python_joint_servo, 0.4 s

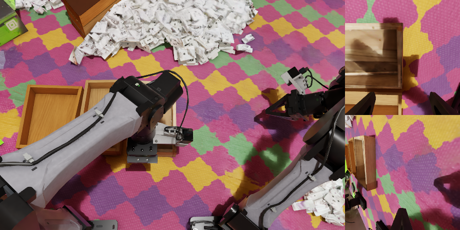R joints -43 125 99 -90 -37 -52, 312 -341 104, 17 68 -71, 7 -73 -68, 0. L joints -40 87 67 -67 0 51, 206 26 119, 3 -2 -100, -100 3 -3, 77. Camera 0 8 716, 44 -9 -90, -3 -100 8
right.servo_j([-0.755, 2.173, 1.728, -1.562, -0.652, -0.909])
right.gripper.move(0.000)
left.servo_j([-0.705, 1.513, 1.169, -1.178, 0.006, 0.897])
left.gripper.move(0.077)

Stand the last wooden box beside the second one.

left.servo_j([-0.711, 1.402, 1.258, -1.387, 0.030, 0.901])
left.gripper.move(0.092)
